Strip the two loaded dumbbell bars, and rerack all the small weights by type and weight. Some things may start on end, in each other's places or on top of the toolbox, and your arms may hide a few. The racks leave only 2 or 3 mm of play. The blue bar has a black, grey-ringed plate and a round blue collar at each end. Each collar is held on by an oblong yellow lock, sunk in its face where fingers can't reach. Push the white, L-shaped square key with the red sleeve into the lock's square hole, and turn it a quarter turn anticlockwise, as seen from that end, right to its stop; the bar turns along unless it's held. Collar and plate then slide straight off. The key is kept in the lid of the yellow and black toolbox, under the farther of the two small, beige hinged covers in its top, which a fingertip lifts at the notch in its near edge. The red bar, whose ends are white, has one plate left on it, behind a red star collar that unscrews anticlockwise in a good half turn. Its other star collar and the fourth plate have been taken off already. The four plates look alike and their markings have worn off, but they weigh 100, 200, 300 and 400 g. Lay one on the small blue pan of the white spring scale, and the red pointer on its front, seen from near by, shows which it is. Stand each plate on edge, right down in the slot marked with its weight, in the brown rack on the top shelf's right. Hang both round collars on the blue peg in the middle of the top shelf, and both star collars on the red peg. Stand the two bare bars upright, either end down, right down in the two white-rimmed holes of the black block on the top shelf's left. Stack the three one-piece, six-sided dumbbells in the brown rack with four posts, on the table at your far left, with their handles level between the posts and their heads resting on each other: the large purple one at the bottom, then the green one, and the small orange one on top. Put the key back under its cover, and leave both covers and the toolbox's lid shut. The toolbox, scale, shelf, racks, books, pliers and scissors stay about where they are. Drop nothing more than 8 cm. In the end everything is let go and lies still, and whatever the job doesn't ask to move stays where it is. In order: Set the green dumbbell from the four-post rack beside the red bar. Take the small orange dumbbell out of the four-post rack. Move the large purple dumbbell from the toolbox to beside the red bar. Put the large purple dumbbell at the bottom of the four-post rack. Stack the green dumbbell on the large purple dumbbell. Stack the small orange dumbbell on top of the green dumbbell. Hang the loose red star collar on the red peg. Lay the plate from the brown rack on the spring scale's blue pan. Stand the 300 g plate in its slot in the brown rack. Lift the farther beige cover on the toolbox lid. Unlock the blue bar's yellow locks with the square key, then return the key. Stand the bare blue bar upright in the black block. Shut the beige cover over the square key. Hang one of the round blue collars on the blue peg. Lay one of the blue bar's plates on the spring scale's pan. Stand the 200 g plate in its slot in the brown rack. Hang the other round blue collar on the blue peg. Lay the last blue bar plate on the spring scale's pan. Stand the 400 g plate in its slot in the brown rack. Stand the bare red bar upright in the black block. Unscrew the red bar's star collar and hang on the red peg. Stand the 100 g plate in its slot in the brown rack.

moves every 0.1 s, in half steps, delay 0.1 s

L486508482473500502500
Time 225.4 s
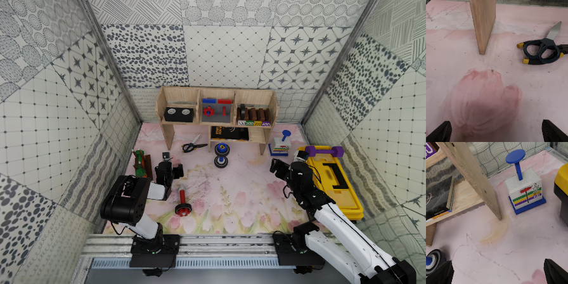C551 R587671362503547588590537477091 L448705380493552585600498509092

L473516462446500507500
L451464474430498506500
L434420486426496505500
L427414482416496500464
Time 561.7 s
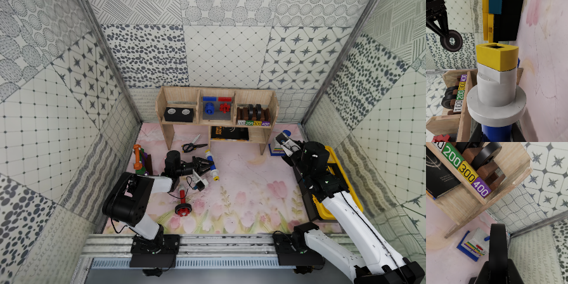C551 R586638369498532595570433524016 L508674362596512525489599495024

R470332466517518585490
R470350516515524585490
R478370581513538584490
R482386619515546584490
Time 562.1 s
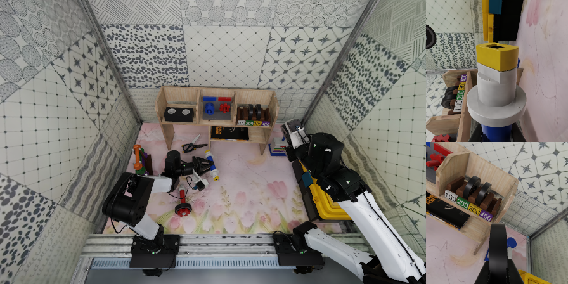C551 R577619368494533594592466518016 L508674362596512525489599495024

R484388631518546576490
R486378626525542572490
R495376601535530556490
R504386583541518541490
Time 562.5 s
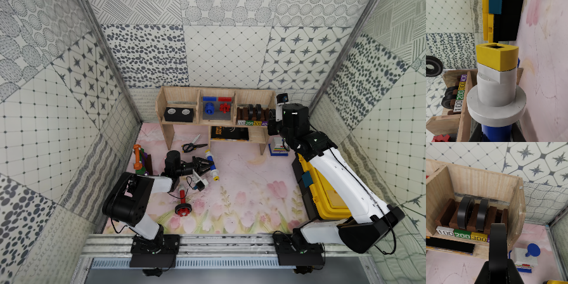C551 R569621390502541591599488504016 L508674362596512525489599495024

R516408568538512526490
R517412572535506518490
R511410579536504514490
R507408580536502514490
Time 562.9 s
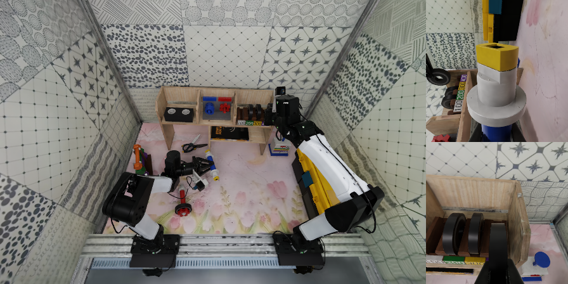C551 R571627404507544590600493496016 L508674362596512525489599495024

R504396564538502513490
R503388549540500512490
R502376527542500512490
R502368514544500511490
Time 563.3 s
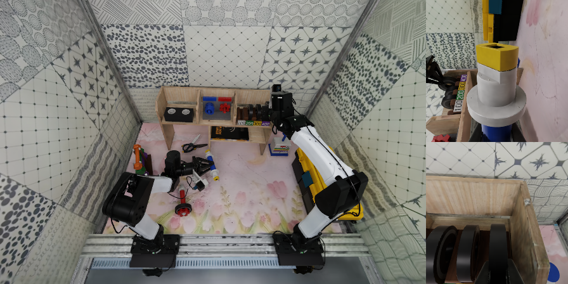C551 R571631413507546589600494495016 L508674362596512525489599495024

R502368508544500511490
R504368505544500511490
R504372505542500512490
R504374505541500510490
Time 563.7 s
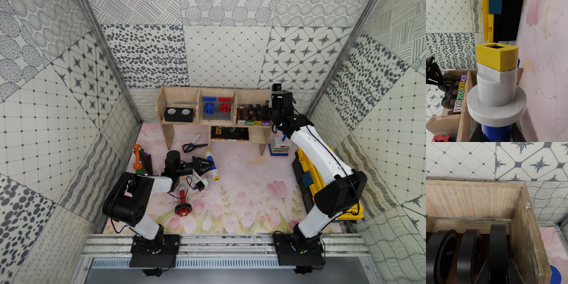C551 R571630413507544589600495495016 L508674362596512525489599495024

R505380503539500510490
R504400501532500508490
R503426497523500507490
R502448493516500505490
